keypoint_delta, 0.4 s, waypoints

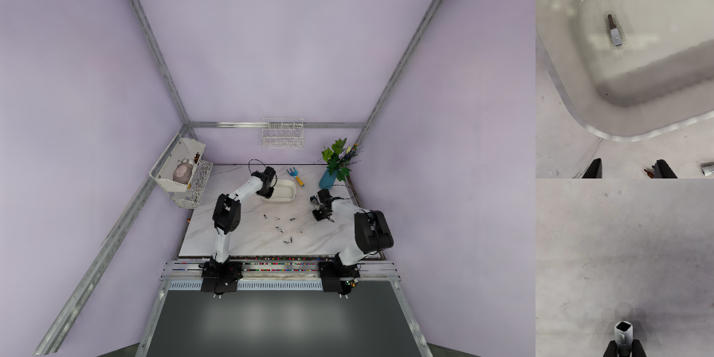R 318 895 414, -7 99 14, 92 1 38, 10. L -11 811 527, 7 97 24, 93 2 -38, 37. Camera 919, 0 77 63, 100 0 0

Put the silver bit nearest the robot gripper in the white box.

R485425568509497520492497509 L510505450518498467534501508
